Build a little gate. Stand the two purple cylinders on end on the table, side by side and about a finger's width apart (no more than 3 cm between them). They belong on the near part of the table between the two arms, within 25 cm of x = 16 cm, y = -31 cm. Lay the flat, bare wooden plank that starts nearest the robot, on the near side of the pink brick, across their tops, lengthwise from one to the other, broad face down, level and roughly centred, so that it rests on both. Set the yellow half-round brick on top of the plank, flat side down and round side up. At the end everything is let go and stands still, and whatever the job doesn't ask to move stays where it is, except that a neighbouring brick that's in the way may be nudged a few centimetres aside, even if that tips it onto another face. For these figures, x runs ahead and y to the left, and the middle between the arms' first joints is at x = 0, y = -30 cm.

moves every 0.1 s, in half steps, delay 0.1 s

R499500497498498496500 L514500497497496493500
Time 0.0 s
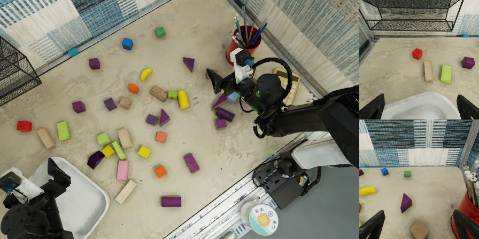C575 R528662340445519582583499556093 L395664257447542574582503557093

R501502496494498494500 L528498494493494488500
R500500488490496489500 L545494486490488479500
R499496487488494485500 L554486483489484473500
R498498484484492480495 L556488480486478470500
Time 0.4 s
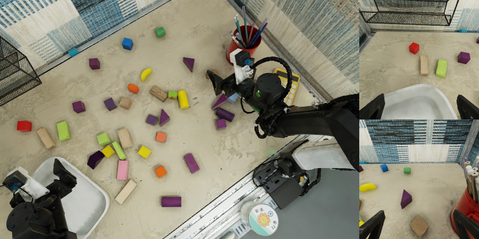C575 R529662338446524580583499556093 L402664256450549571582500558093

R498506484482492476495 L556492477483474467500
R499516480477490473494 L559498472480472465500
R499524476474490471495 L561502466478470464500
R499524473473488468494 L563502462478468461500
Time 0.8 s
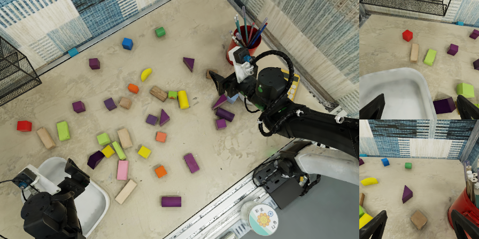C575 R529661337446534577581495558087 L412663255453560565577492563093

R498520470473488468495 L565502459478468461500
R499518466471486467494 L572502456476466460500
R500516464470486466495 L576500454474464459500
R504516462468486462494 L580500452473464458500
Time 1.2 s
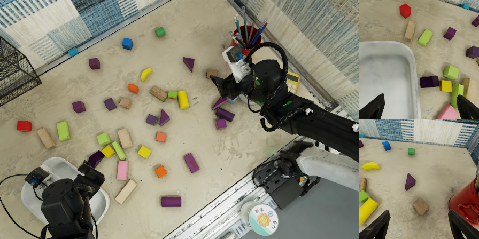C575 R529663334449551570577491563079 L425664252461575553568485571093

R506516458466486461495 L578504451471462457500
R508514467474488471500 L551512455475470469500
R510518463475490469494 L554512454475470469500
R511522462471488464495 L566508455474470466500
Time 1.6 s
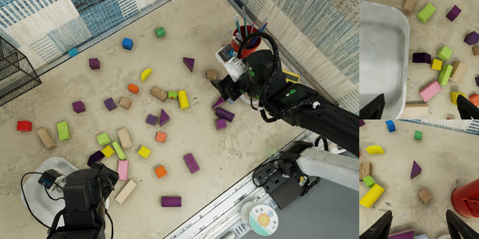C575 R529665329455568557571489569071 L438664247471587539554481582093

R507514471478490471500 L557502468480478472500
R509508472476490470495 L564500468480476468500
R513512466473490465495 L570502462475474465500
R510508471478492471500 L556500470478478471500
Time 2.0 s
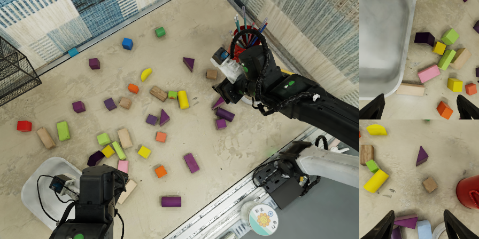C575 R529666325461579547567489574066 L447664245480593531544480587093

R511506469476490470494 L567500470478480469500
R517510463473490465495 L573502462475476465500
R511508472478492471500 L560500467480480472500
R511506469478490469495 L567500467478478469495
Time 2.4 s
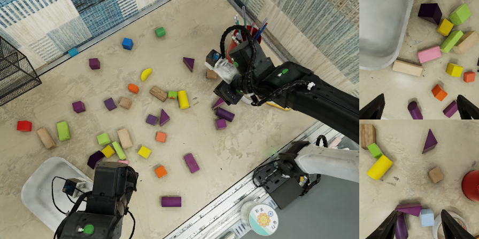C575 R529667322470589536562489578060 L458664242493597522534482592093

R518508462473490465495 L574502465475476465495
R514504471478492471500 L559500472478482471495
R516504468475490469494 L566504469478480469494
R521506461473488465495 L572506466475476465494
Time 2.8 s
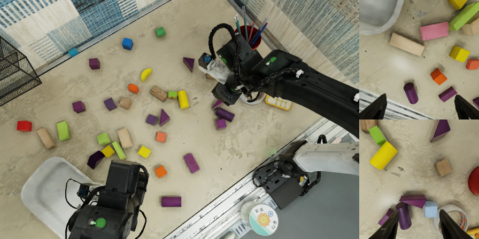C575 R529668318482595524557490582053 L469665240507599514522484596085

R519506457467486459494 L591512464473474458494
R518506454466486456495 L593518463471474457494
R521504461474490466500 L569514468474478466494
R525502462478490469494 L555526471477482473494
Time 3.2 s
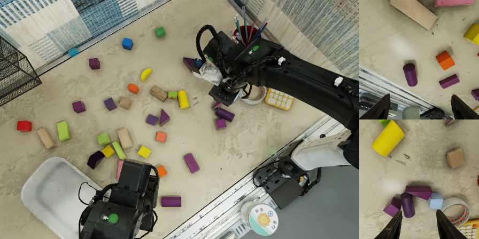C575 R529669314495599511551493586047 L480667237523597508511489599077

R527502465478492471495 L544534474479484477494
R521500471480492472500 L539540473482488481494
R518502473482492476500 L534536477482490483494
R518498476484494480500 L528526483487492487494
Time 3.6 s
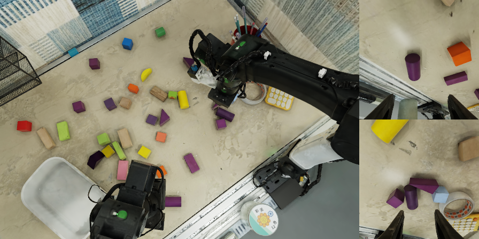C575 R530670311505600503548495588042 L486671235533594504504495600068

R518502476486494481500 L520514487489494491494
R516506479486494481500 L513508484490496493494
R516510479486492481500 L508504484491498496494
R515512481486492481500 L505506482489498498494
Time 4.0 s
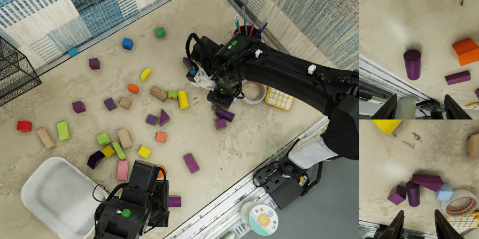C575 R530672309512599497545497589042 L489673236537593505501494600058

R515510481488494482500 L503506481488498500494
R513508480488494482500 L502506479488498500494
R514504483490494486500 L500506481488500500494
R513498487490496489500 L499506483490500501500
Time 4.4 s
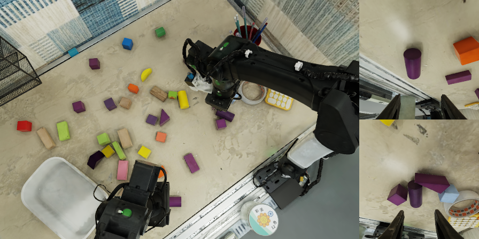C575 R531675308517598494544498590042 L490673235538593503500497600050

R512494489492496490500 L499504487493500500500
R512494489494498491500 L498502492
R514494490494498491500 L498500496
R515494488494498491500
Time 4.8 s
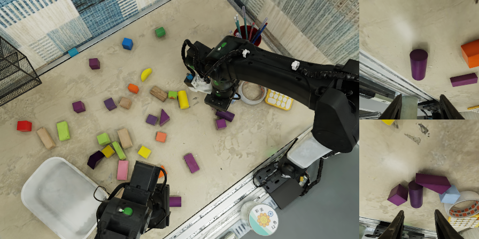C575 R531675308517598493543499590042 L490674233538593500500500600048

R512494489494498491500
R509496494496498495500
R505498496
hold
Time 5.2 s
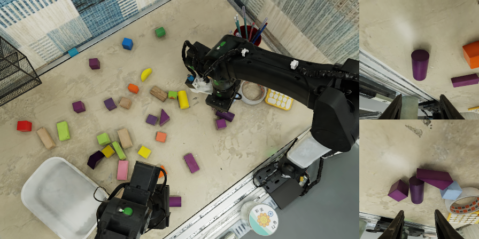C575 R532674307520597491543499590042 L490674233538593500500500600048

hold
hold
hold
L500516500
L498534499
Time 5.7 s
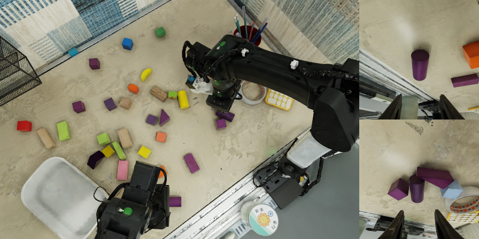C575 R533674306521597491543500591042 L490674233538593500500500600048

L499556497
L499568502502502501500
L502566511
L503560517508502498500
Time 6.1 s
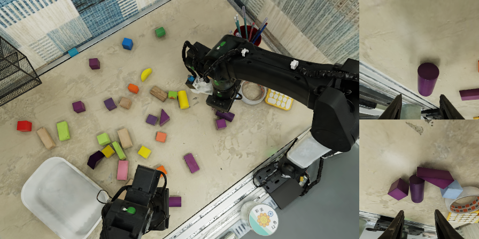C575 R533674306521597491543500591042 L489684230537593496501504600048

L504544519510502499500
L504534519510502499500
L504520519508502498495
L502512516507502500495
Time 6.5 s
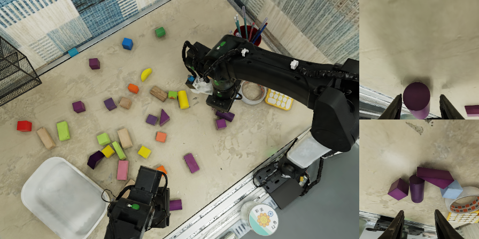C575 R533674306521597491543500591042 L489690231537593498501502600046

L501506510504502501494
L500506507504502501494
L498506506502500501494
L499506504502500501494
